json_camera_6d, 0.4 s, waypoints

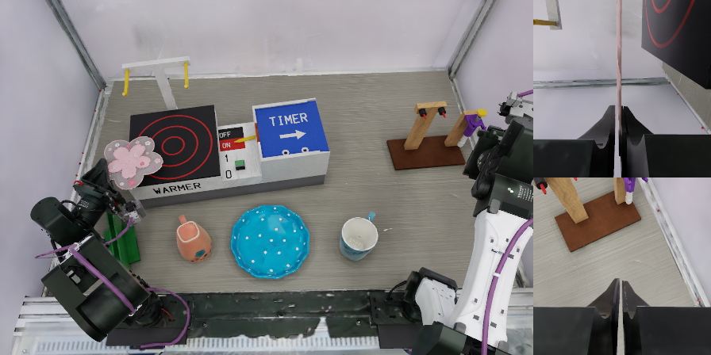R 438 -40 794, 34 -42 84, 93 30 -22, 0. L -382 -25 914, 37 -77 51, 1 55 83, 3. Camera 938, -3 -51 -86
{"right": {"position": [0.438, -0.040, 0.794], "rotation": [0.156, -0.858, -0.489, 0.929, 0.296, -0.222], "gripper": 0.000}, "left": {"position": [-0.382, -0.025, 0.914], "rotation": [0.927, 0.305, -0.217, 0.013, 0.554, 0.832], "gripper": 0.003}}

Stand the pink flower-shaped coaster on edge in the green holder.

{"right": {"position": [0.437, -0.041, 0.796], "rotation": [0.156, -0.861, -0.484, 0.931, 0.291, -0.218], "gripper": 0.000}, "left": {"position": [-0.383, -0.030, 0.901], "rotation": [0.921, 0.322, -0.219, 0.006, 0.550, 0.835], "gripper": 0.000}}
